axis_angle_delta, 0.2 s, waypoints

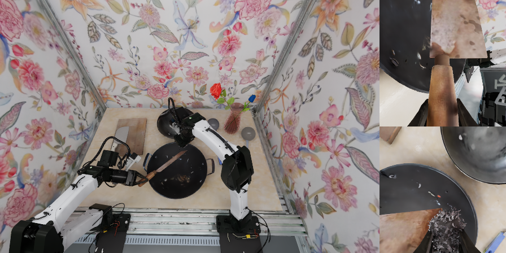R 349 -31 164, 21 23 -95, 68 -73 -3, 31. L 158 140 130, 8 -85 -52, -32 -51 80, 33. Camera -124 -72 875, 64 0 -77, 1 -100 1

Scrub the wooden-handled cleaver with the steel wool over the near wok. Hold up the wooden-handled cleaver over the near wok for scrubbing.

right position: -0.2 0.8 1.4; rotation: 0.85 -0.36 0.39 3.2; gripper: 0.0
left position: 0.0 -0.5 1.5; rotation: -0.82 -0.41 -0.40 3.9; gripper: 0.0
